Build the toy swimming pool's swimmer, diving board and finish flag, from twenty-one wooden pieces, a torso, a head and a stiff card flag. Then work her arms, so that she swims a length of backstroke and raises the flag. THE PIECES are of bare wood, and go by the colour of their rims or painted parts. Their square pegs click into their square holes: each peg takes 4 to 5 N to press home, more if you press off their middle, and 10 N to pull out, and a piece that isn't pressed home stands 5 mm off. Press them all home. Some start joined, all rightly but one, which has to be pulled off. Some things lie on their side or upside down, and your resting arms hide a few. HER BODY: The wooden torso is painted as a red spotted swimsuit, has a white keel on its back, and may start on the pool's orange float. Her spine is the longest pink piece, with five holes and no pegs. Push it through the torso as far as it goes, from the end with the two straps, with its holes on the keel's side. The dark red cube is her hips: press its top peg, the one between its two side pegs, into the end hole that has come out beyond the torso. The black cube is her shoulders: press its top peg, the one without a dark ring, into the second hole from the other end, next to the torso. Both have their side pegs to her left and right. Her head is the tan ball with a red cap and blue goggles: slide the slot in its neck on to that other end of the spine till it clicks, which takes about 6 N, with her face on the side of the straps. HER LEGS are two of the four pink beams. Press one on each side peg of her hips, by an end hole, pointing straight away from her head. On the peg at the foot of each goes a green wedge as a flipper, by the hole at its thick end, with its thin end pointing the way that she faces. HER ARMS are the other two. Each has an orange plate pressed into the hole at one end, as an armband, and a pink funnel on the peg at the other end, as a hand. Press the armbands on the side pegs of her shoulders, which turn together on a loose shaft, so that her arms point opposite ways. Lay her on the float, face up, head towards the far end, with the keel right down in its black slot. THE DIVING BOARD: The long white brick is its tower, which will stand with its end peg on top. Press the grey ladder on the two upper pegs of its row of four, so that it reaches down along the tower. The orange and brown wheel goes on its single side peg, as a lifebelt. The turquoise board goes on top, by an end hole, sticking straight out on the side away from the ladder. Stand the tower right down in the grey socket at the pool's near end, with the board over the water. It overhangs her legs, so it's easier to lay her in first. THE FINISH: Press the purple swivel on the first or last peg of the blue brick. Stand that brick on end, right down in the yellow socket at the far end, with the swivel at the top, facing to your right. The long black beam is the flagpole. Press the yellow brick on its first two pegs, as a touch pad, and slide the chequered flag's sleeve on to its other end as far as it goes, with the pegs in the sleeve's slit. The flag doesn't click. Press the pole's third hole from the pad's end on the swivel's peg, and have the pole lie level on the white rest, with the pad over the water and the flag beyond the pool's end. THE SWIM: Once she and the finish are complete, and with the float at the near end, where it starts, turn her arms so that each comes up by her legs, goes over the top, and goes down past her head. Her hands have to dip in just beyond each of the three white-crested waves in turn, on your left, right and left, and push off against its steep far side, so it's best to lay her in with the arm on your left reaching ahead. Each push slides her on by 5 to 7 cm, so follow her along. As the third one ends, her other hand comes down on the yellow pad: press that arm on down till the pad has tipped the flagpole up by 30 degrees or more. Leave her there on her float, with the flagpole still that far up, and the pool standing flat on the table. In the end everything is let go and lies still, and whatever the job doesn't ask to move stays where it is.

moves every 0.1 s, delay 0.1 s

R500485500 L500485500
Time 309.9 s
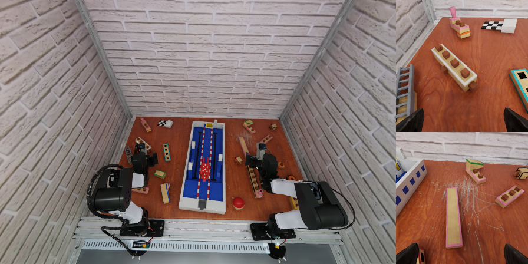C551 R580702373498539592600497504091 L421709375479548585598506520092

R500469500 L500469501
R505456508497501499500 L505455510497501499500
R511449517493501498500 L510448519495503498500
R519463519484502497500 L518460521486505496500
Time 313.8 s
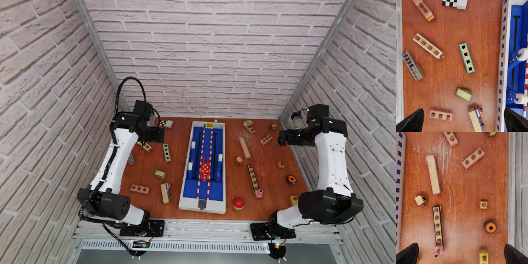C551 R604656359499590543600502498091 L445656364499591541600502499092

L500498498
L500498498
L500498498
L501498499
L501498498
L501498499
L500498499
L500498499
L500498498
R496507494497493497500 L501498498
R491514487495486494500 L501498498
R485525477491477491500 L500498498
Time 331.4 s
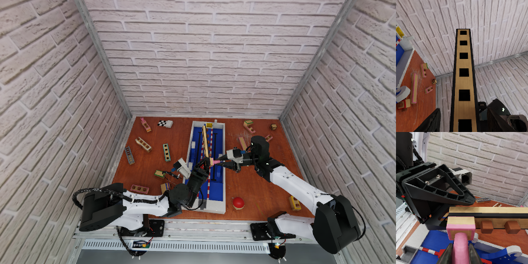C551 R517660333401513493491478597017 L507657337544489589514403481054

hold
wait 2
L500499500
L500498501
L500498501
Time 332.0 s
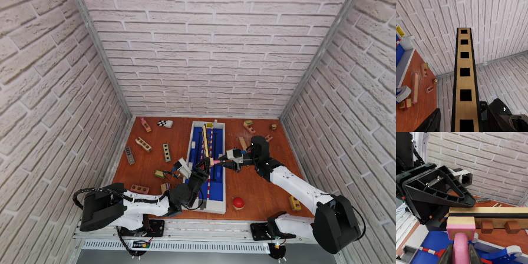C551 R517660333401513493491478597017 L508657337544490589515403481054

L500497501
L500497500
L499498500
L499498500
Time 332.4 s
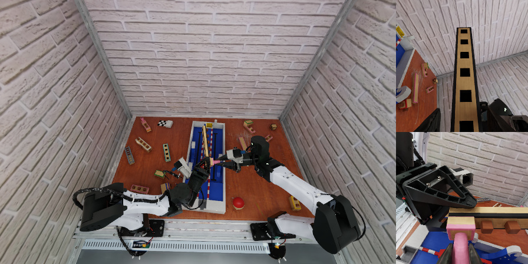C551 R517660333401513493491478597017 L508657338544490589515403481054

L499498500
L499498500
L499498499
L499498500
L499498500
L499498500
L499498499
L499498499
L499498499
L499498500
L499498500
L499498499
L499498499
L499498500
L499498500
L499498499
L499498499
L499498500
L499498500
L499498499
L499498499
L499498499
L499498500
L499498500
L499498499
L499498499
L499498499
L499498500
L499498500
L499498500
L499498499
L499498499
L499498500
L499498500
L499498499
L499498500501500500460
L499498500501500500460
L499498500501500500465
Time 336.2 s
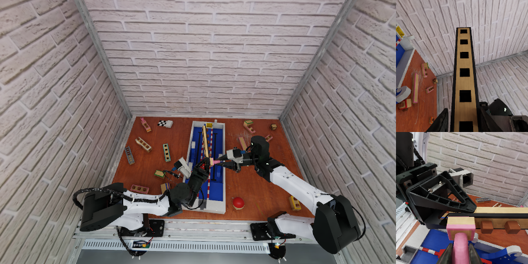C551 R517660333401513494491478597017 L508657338544489589515403481031

L499500500500500500470
L499499500500500500470
L499499500500500500470
hold
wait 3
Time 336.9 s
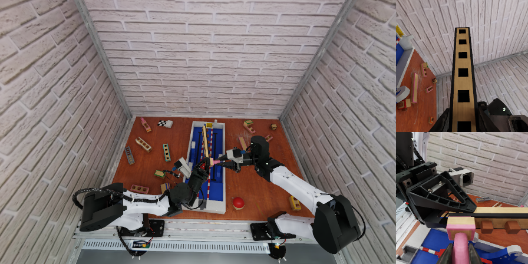C551 R517660333401513493491478597017 L508657337545490589515403481031

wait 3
R502502503500502499490 L491498503500495498490
R504505506499503499490 L483495507500491496490
R506506508498505498490 L476494509500488495490
R507508510497506498490 L472492510500486494490
R507508510497506498490 L471492511500485493490
R508509511497507497490 L467491512500483493490
R509511512497507497490 L464491513499482492490
R509511513496507497490 L463491513499481492490
R510512513496508497490 L460491514499480491490
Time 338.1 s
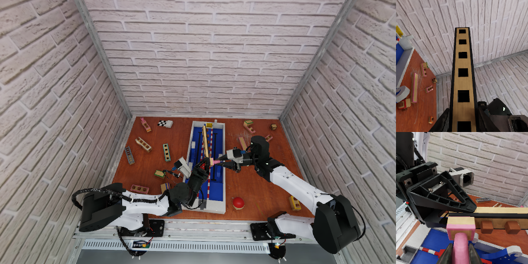C551 R517660333401513493491477597017 L508657337545490589515403481031

R511513514495509496490 L458490514499479490490
R512513515495509496490 L456490515499478490490
R512514515495509496490 L454490515499477489490
R513514516495509496490 L452489516499476489490
R508514509495507496490 L463490510500482490490
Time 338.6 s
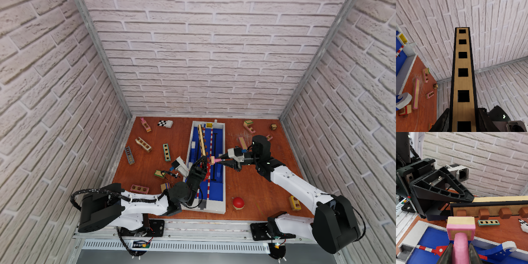C551 R520660337401514500497478597017 L499654342530488595512402484031

R502513501495503497490 L482498502500491495490
R501512500495502497490 L491504500499495499490
R501512499495502497490 L495505500499497500490
R501512499496502497490 L497505499
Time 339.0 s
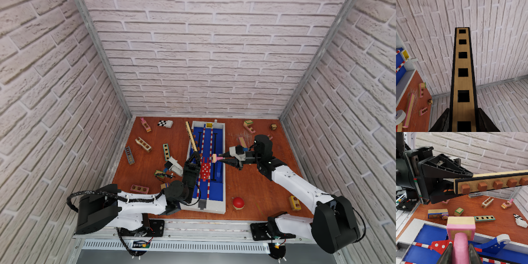C551 R520661338401514501498479598017 L496652342523487596508402484031

R500511499496502497490 L498505499
R500511499496502497490 L498505499
R501511499496502498490 L498505499
R500511499496501498490 L498505499
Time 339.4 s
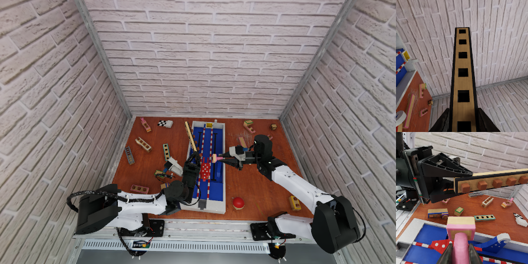C551 R520661338401515502499479598017 L495652342523487596508402485031

R500511499496501498490 L498505499
R500511499496501498490 L499505499
R500510499496501498490 L499504499
R500510499496501498490 L500502499
R500511499496501498490
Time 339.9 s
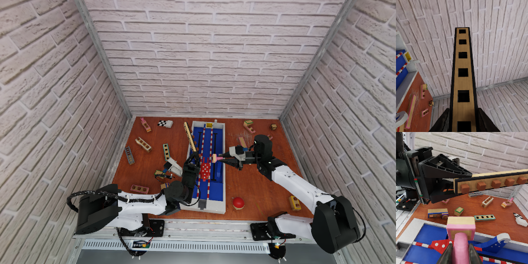C551 R520661338401515502499479598017 L495653342522487597509401485031

R500510499496501498490
R500511499496501498490 L500502500
R500510499496501498490 L500502500
R500510499496501498490
R500511499496501498490
R500511498496501498490
R500510499496501498490
R500510499496501498490
R500511499496501498490
R500510499496501498490
R500511498496501498490
R508511501491506494490
R515512504486511491490
R525514507479518486490
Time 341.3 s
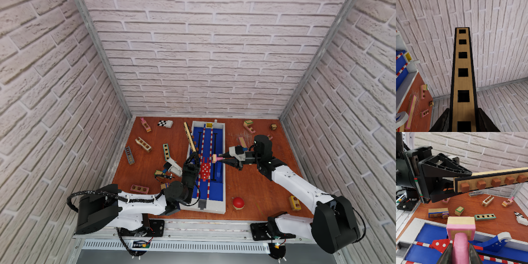C551 R521663338402517503500484599017 L494653342522487597509402485031

R532513509477522483490
R535517509474524480490
R537526507470525478490
R538534505468525477490
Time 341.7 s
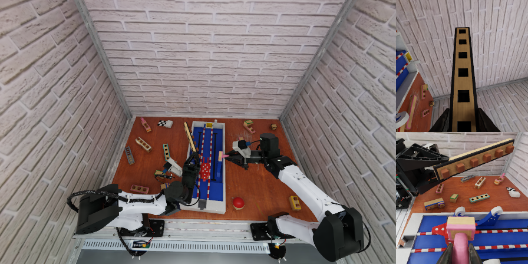C551 R530662343408533519521500598017 L495654342522487597509402485031

R540537503467525476490
R541539502467524475490
R542540502467524475490
R544544501467524474490
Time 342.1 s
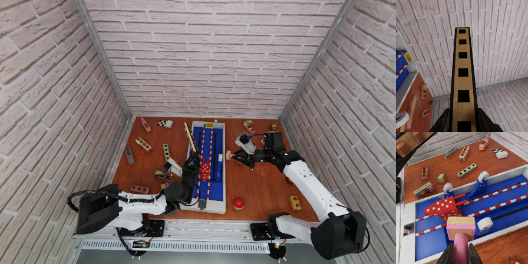C551 R541669347422556528544517588017 L495654342522487597509402485031

R545545499467524473490
R545544498468522472490
R546544497468522472490
R548545496469521471490
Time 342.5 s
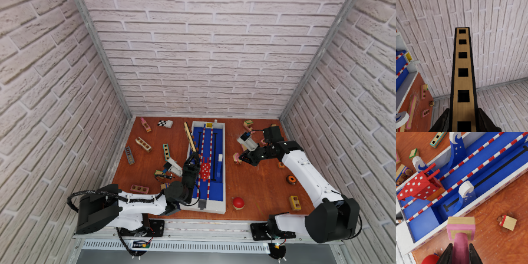C551 R552679350444579524566526570017 L495654342522487597509402485031

R549545495469520470490
R549545494470518469490
R550545494470517468490
R550545492471515468490
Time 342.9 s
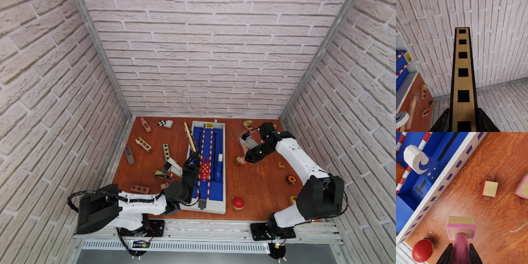C551 R564692353470595508583522551017 L495654342522487597509402485031

R550544492471514469490
R545540490475511472490
R540536489477508475490
R531529486482506480490
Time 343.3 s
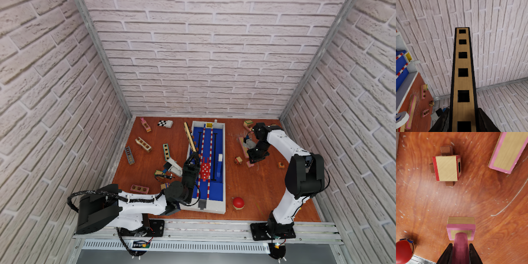C551 R576706356494599489592510537017 L495654342522487597509402485031

R525525486485504484490
R518520485489503488490
R514518486491502491490
R510517486492501493490
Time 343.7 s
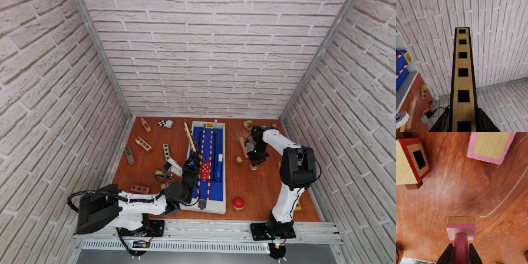C551 R580712356503598482594504534017 L495654342522487597509402485031

R509517485492501495490
R508517483492501495490
R507515483492501496490
R507514483492501496490
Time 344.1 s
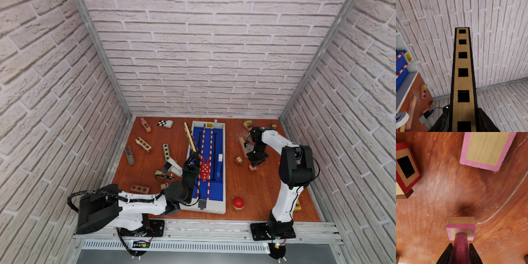C551 R580715356503598482594503534017 L495654342522487597509402485031

R507513483492501496490
R507512482491501496490
R507510481491501496490
R507508481491501496490
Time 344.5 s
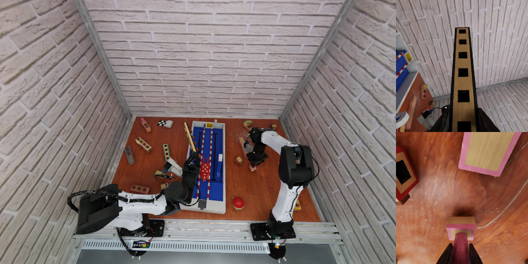C551 R580716357503598482594503534017 L495654342522487597509402485031

R507507481491501496490
R507507481491501496490
R507507481491501496490
R507507481491501496490
R507507481491501496490
R506506482492500496490
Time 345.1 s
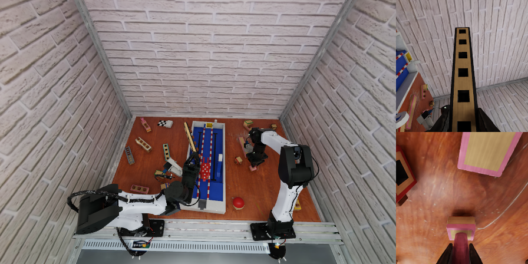C551 R581717356504598481594502533017 L495654342522487597509402485031

R505503485494500497490
R505503486494500497490
R505503486494500497521
R505503486494500497521
R504502486494500498518
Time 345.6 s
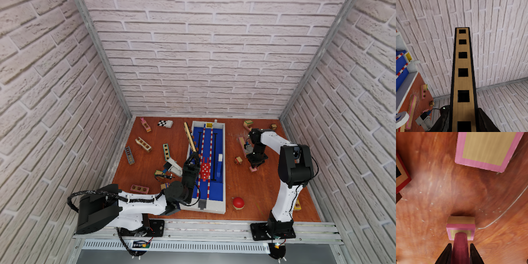C551 R581718354506597479594502533036 L495654342522487597509402485031

R502500492496500499500
R501499496
R501499498
hold
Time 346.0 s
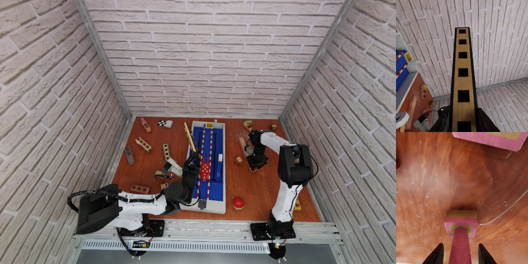C551 R582718352507597476594502533037 L495654342522487597509402485031

R499483501
R498467504
R498460506500500500519
R498459505501500500519
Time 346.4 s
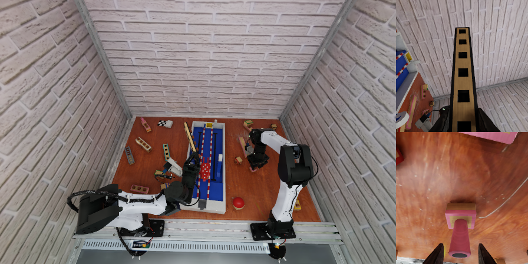C551 R582713354507597475595502532045 L495654342522487597509402485031

R501468497500500500510
R503473493
R509471487501502500500
R515466484503504501500
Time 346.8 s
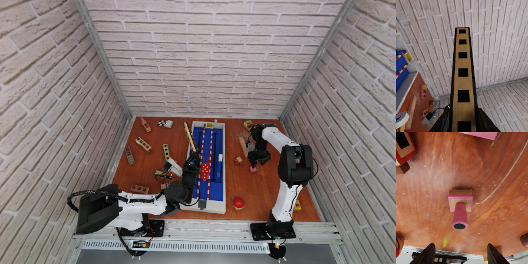C551 R583708352507596471595503531055 L495654342522487597509402485031

R522465477505505501500
R526469469504506501500
R527475465502505501500
R520481474502503501500
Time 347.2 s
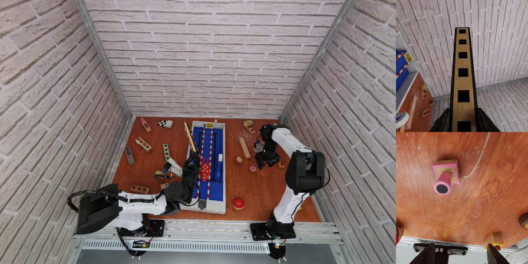C551 R591700344504596473598502522055 L495654342522487597509402485031

R520484474503502501500
R521486472503502500500
R525487467503503500500
R522487475504502500500
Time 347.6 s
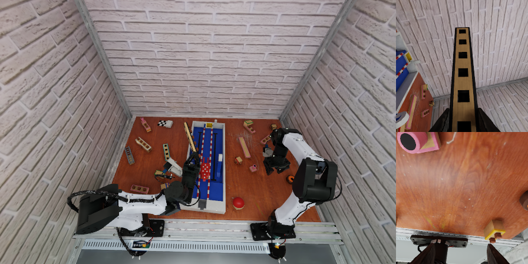C551 R598698334502596472599502515055 L495654342522487597509402485031

R522490475504502500500
R523494473503502500500
R526496469503503500500
R522495477504501500500
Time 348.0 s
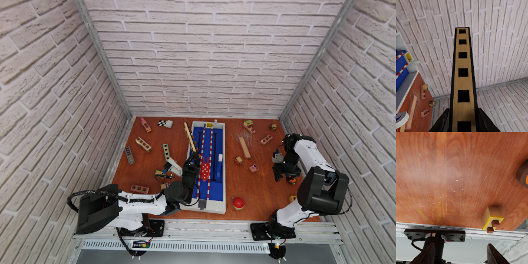C551 R606698324499596471600503506055 L495654342522487597509402485031

R522497479505500499500
R524501478505500499500
R527504474504502499500
R521501483505500498500
